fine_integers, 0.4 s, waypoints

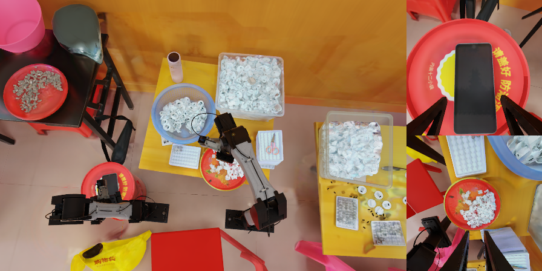R 249 -90 167, 2 8 -100, 98 -22 0, 26. L 62 432 -123, 50 14 -86, 28 -96 1, 91. Camera -16 -22 1238, 30 2 -96, 9 -100 1
24909,-9040,16684,-24080,-19317,-970,2605,6195,43191,-12294,-29312,-4214,-8211,9112

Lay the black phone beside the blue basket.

24915,-9011,16677,-24077,-19320,-965,2600,6291,43027,-13991,-29305,-4162,-8245,9220
